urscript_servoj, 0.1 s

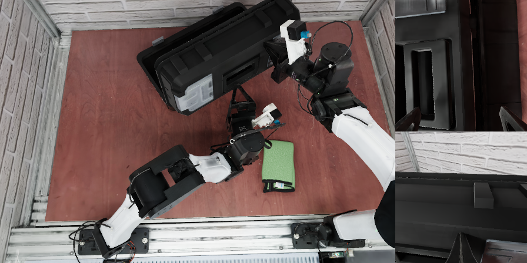R joints 13 89 61 17 -26 -5, 461 -132 283, 77 61 -19, 62 -79 -2, 0. L joints -60 129 70 59 -66 92, 385 -59 150, 99 10 -2, -2 3 -100, 94. Camera 10 50 915, 33 1 -94, -3 -100 -2
servoj([0.2183, 1.5543, 1.0666, 0.2921, -0.4482, -0.0803]) # right
rq_move(255) # right
servoj([-1.0503, 2.2543, 1.2224, 1.0259, -1.1506, 1.5987]) # left
rq_move(3) # left

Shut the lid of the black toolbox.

servoj([-1.0478, 2.2470, 1.2276, 1.0312, -1.1656, 1.5953]) # left
rq_move(0) # left
